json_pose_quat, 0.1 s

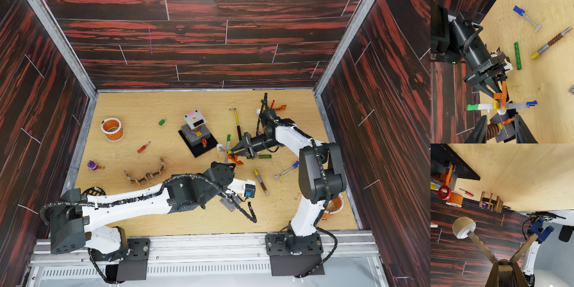R 312 -96 134, -12 89 -45, -94 -24 -23, 14. L 206 -85 218, 62 -56 -55, -60 11 -79, 31. Camera -108 -8 936, 50 -3 -86, -3 -100 1
{"right": {"position": [0.312, -0.096, 0.134], "rotation": [0.396, -0.707, 0.473, 0.347], "gripper": 0.014}, "left": {"position": [0.206, -0.085, 0.218], "rotation": [0.119, -0.484, 0.736, -0.459], "gripper": 0.031}}

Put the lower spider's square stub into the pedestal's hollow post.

{"right": {"position": [0.306, -0.095, 0.138], "rotation": [0.397, -0.696, 0.474, 0.365], "gripper": 0.000}, "left": {"rotation": [0.119, -0.484, 0.735, -0.459]}}
